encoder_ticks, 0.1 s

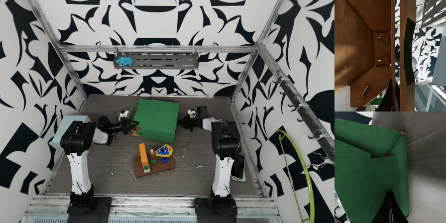R joints 4 122 73 -5 -49 45, 462 -141 65, 32 79 -52, -21 -48 -85, 0. L joints -4 126 52 74 72 -90, 413 114 126, 23 -97 0, 1 0 100, 2. Camera -114 -63 914, 62 0 -78, 1 -100 1
2096,3432,2875,1997,1485,2555,0,1998,3482,2643,2892,2872,1019,2

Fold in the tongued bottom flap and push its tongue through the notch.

2110,3448,2892,2016,1466,2572,0,1993,3483,2646,2886,2883,1017,0
